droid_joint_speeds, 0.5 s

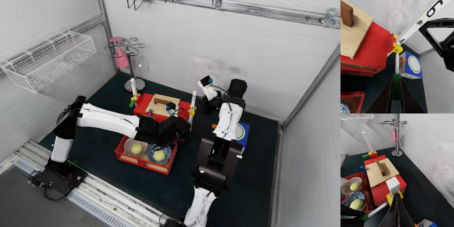R joints 2 107 94 -35 -56 -44, 457 -144 259, 33 84 -42, 93 -36 2, 0. L joints -63 121 97 -16 -42 -70, 355 -138 187, 86 -21 -46, 12 -80 58, 15. Camera -134 -299 817, 61 30 -73, 44 -90 0

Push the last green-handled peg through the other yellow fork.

[0.01, -0.01, -0.01, 0.01, 0.02, 0.01, 1.00, 0.02, -0.01, -0.02, 0.02, 0.02, 0.02, 1.00]
